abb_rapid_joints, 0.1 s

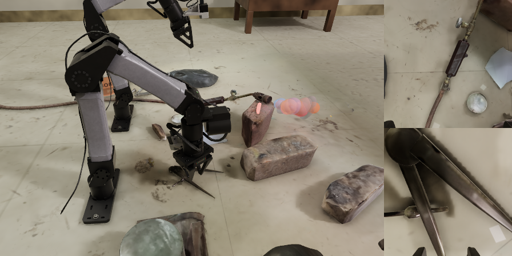R joints 6 91 55 -50 0 -119, 268 -178 36, 4 1 -100, 82 56 4, 37. L joints 11 77 100 -83 6 11, 283 252 307, 48 1 -87, -2 -100 -2, 92. Camera 219 -777 606, 6 83 -56, 100 -7 0
T_ROB_R: MoveAbsJ [5.7,91.1,54.7,-50.3,0.4,-118.8], vmax, fine, tool0;
T_ROB_R: g_MoveTo 36.7;
T_ROB_L: MoveAbsJ [11.4,77.3,99.5,-82.9,5.7,11.3], vmax, fine, tool0;
T_ROB_L: g_MoveTo 92.0;

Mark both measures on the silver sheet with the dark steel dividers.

T_ROB_R: MoveAbsJ [6.0,91.5,53.9,-51.9,0.8,-119.4], vmax, fine, tool0;
T_ROB_R: g_MoveTo 35.9;
